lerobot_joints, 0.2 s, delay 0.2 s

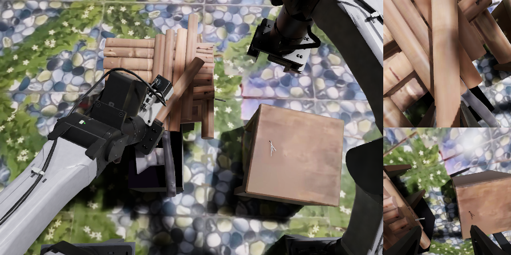R joints 20 128 129 -87 5 44, 417 -137 418, 7 -5 -100, -41 -91 2, 65. L joints -25 83 51 -33 7 9, 295 130 354, 33 -27 -90, -58 -81 3, 27. Camera 120 51 943, 28 -2 -96, -2 -100 1
{"right_j1.pos": 20.4, "right_j2.pos": 127.5, "right_j3.pos": 128.6, "right_j4.pos": -87.2, "right_j5.pos": 5.0, "right_j6.pos": 44.1, "right_grip.pos": 71, "left_j1.pos": -24.5, "left_j2.pos": 83.1, "left_j3.pos": 51.5, "left_j4.pos": -32.9, "left_j5.pos": 6.8, "left_j6.pos": 9.4, "left_grip.pos": 29}

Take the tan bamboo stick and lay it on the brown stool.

{"right_j1.pos": 20.4, "right_j2.pos": 127.5, "right_j3.pos": 128.6, "right_j4.pos": -87.2, "right_j5.pos": 5.0, "right_j6.pos": 44.1, "right_grip.pos": 71, "left_j1.pos": -50.4, "left_j2.pos": 95.4, "left_j3.pos": 62.7, "left_j4.pos": -29.8, "left_j5.pos": -11.1, "left_j6.pos": -22.3, "left_grip.pos": 0}
